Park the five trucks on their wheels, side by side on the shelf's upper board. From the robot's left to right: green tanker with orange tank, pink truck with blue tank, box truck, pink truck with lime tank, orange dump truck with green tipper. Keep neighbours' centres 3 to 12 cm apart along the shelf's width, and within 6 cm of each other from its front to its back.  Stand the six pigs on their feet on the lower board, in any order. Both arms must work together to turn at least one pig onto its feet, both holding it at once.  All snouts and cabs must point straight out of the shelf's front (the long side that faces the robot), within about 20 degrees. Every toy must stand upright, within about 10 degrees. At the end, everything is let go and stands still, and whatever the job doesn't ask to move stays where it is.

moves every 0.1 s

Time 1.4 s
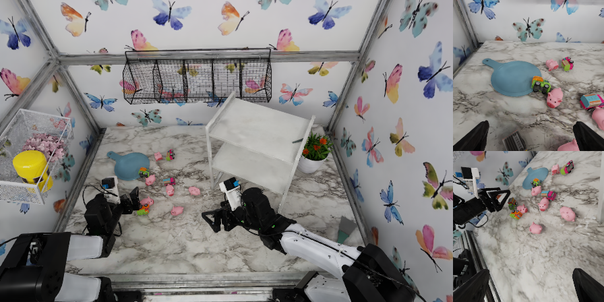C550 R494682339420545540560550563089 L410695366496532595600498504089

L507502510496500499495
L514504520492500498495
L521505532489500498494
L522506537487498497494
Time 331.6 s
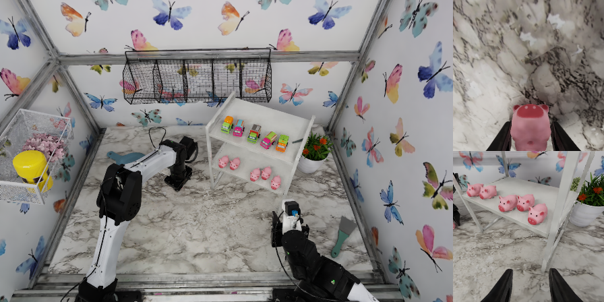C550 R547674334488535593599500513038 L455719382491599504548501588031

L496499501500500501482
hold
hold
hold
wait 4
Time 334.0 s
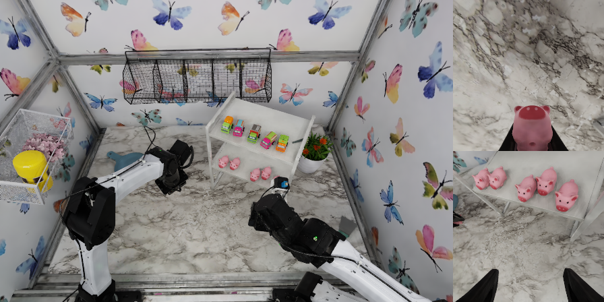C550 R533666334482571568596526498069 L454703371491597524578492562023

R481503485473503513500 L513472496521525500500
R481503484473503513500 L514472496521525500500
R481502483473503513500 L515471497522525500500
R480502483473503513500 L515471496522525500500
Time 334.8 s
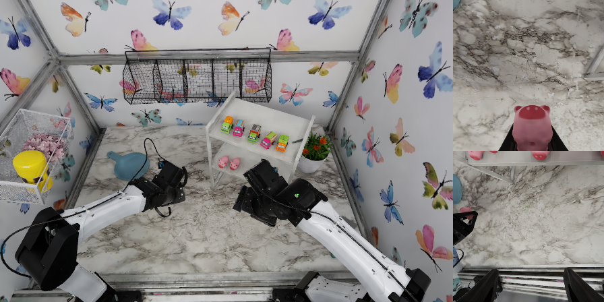C550 R521664332468588534588541476069 L457697362503586550597486518023

R480498481472502513500 L521469494525523500500
R479497480472502513500 L522469493525522500500
R479496480472502513500 L522468493526522500500
R481496481474502512500 L524468493526521500500
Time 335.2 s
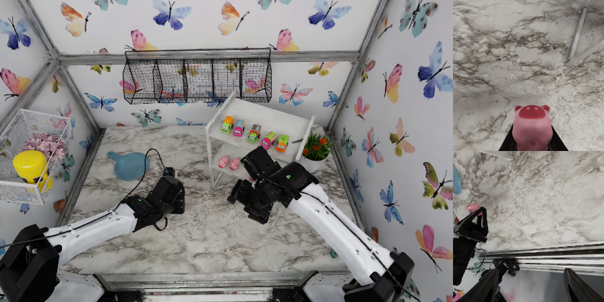C550 R515662331458590515582544463069 L461694356512577562599490494023

R483496481476502511500 L525468492527520500500
R489497483482501507500 L527467491528519499500
R494498485487500505500 L528467490528519499500
R498499487491500502500 L530465490529518498500
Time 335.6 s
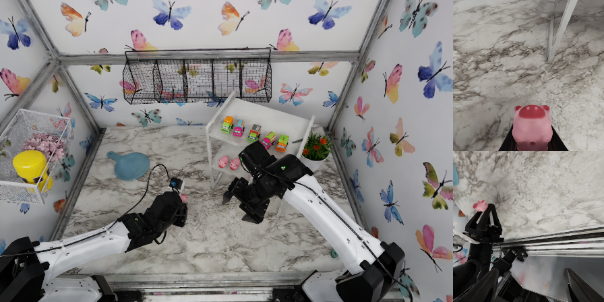C550 R511661329451587501577544454069 L467692350523564573595501469023

R500501488493500501500 L531464489529517498500
R500501490494500501500 L533464488530516497500
R500502491495499501500 L534463486530515496500
R501502491495499500500 L536462485530514495500
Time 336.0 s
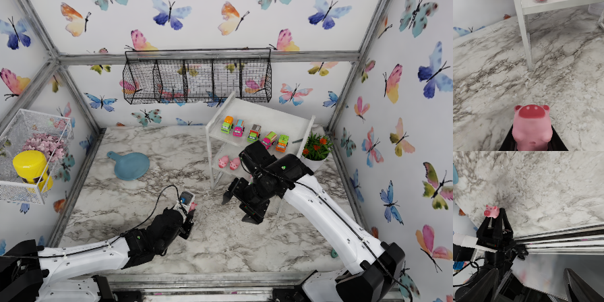C550 R511660328451587500577544453069 L475690345533551579588513455023

R501502491495499500500 L538461484531513495500
R501502491495500500500 L541463482531512494500
R501502492496500500500 L541465480531511494500
R501502492496500500500 L540464480529509493500
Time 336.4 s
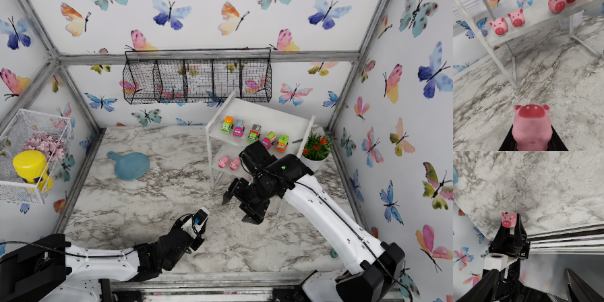C550 R511661328451587500577543453069 L488688337545531584577533446023

R501502492496499500500 L535461483526507490500
R501502492496499500500 L529460485523505489500
R501502492496499500500 L521462489518503488500
R501502492496500500500 L518465490515502488500
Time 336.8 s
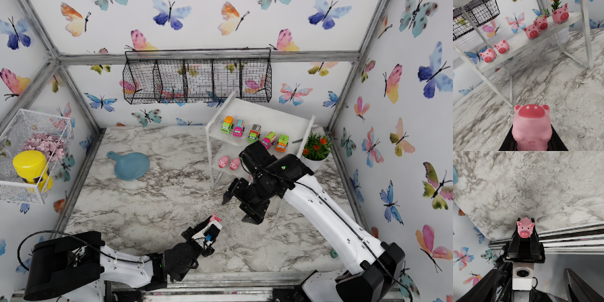C550 R511661328451587500577543453069 L496685333550516585573544448023

R501502492496500500500 L516468491512502488500
R501502492496499500500 L516471491510502489500
R501502492496499500500 L516471491509503489500
R501502492496500500500 L516470492508503489500
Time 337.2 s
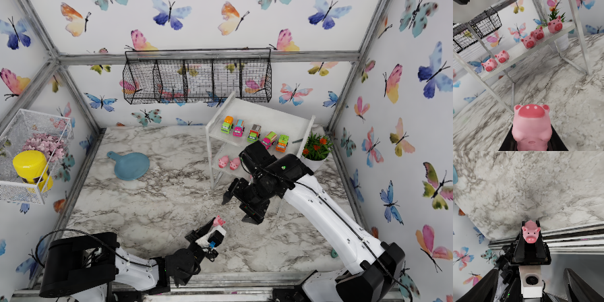C550 R511661328451587500577543453069 L499684331551510586573548451023

R501502492496500500500 L515472492507503489500
R501502492496499500500 L515474492506503489500
R501502492496499500500 L514476491506503490500
R501502492496500500500 L511477493505503490500
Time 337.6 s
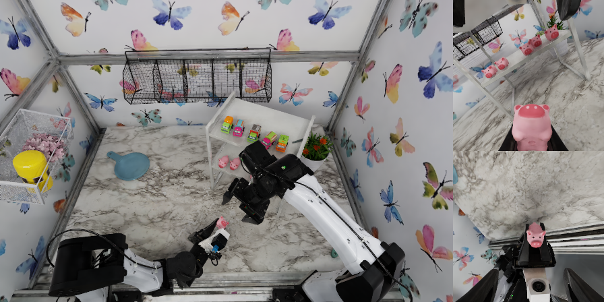C550 R511661328451587500577543453069 L502683329551506586573550453023

R501502492496500500500 L509477494504503490500
R501502492496499500500 L507477496503503490500
R501502492496499500500 L507479496502503490500
R501502492496500500500 L507480495501503490500
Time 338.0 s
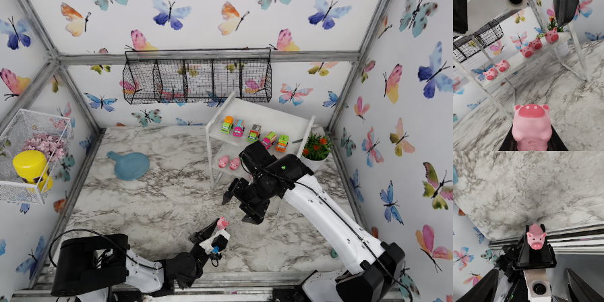C550 R511661328451587500577543453069 L502682329551504586573550454023

R501502492496500500500 L507480495501503491500
R501502492496500500500 L507480495501503491500
R501502492496499500500 L508481495501503491500
R501502492496499500500 L508481495502503491500
R501502492496499500500 L508481495501504491500
R500502493496499500500 L508481495501504491500
R500502493496500500500 L508481495501504491500
R500502494497500500500 L507481495501504491500
R500502494497500500500 L507481495501503491500
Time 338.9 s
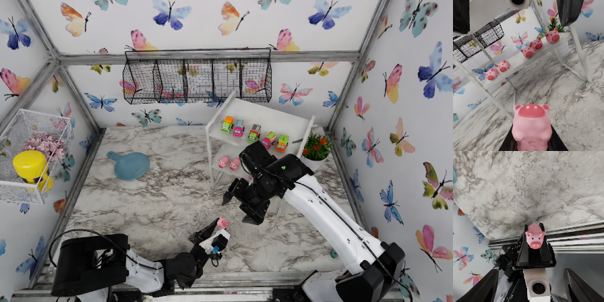C550 R511661328451587499577543453069 L502682329551504586573550454023

R501502494497499500500 L507481495501503491500
R501502494497499500500 L507481495501503491500
R501501494497499500500 L508481495501504491500
R500502494497499500500 L508481495501504491500
R500502494497499500500 L507482496501503492500
R500502494497499500500 L505483496501503492500
R500502494497499500500 L505483496501503492500
R500501494497499500500 L505484496501503492500
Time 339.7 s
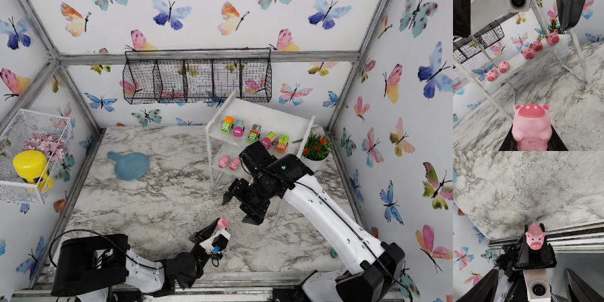C550 R511661327451587499577543452069 L502681329551503586574550454023

R501502494 L505484496501503492500
R501501496 L505484496501503492500
R501501497 L505484496501503492500
R500501497 L505484496501503493500
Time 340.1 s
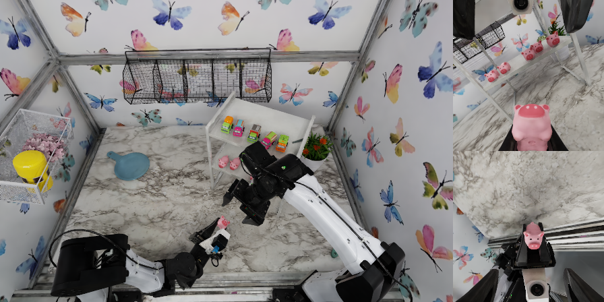C550 R511661327451587498577542452069 L502680329551502586574549454023

R500501497 L505486496501503493500
R500501497 L504487497501503494500
R500501498 L504487497501503494500
R500501498 L504488497501503495500
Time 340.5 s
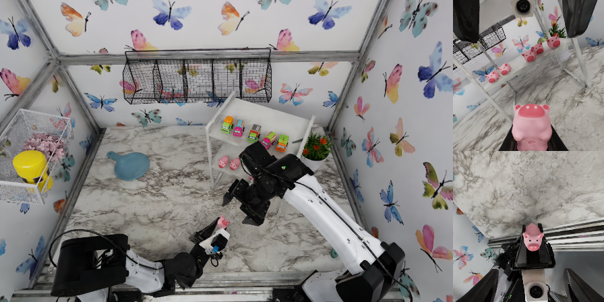C550 R511661327451587498577542452069 L502680329551501586575548454023

R500501498 L504489497501503495500
R500501498 L504489497501503495500
R496511498496500504500 L502497499500501499500
R491521498494501507500 L499506502499500503500
